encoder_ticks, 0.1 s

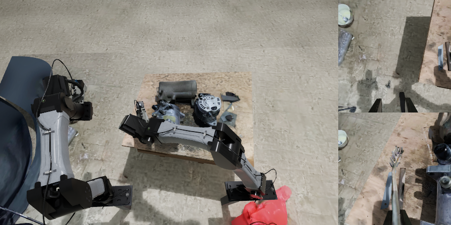R joints 68 128 108 -39 33 49, 289 157 124, 67 18 -72, 20 -98 -6, 10. L joints 15 72 78 -70 7 14, 279 364 248, 45 0 -89, -1 -100 0, 26. Camera -122 48 901, 51 -2 -86, -4 -100 0
2821,3510,3275,1600,2427,2601,10,2218,2872,2933,1256,2126,2205,26

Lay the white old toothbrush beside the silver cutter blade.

2836,3583,3359,1581,2468,2651,4,2218,2872,2933,1256,2126,2205,26
